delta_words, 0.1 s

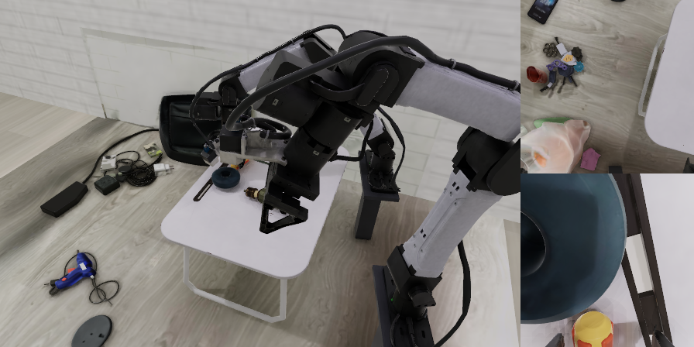R -78 654 902, -2 100 0, -78 -2 63, 53. L 16 378 413, -45 89 6, 11 0 99, 92. Camera 679, 0 61 79, 100 0 0

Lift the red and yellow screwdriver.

R right 10 down 8 near 2 tipright 2 close 1
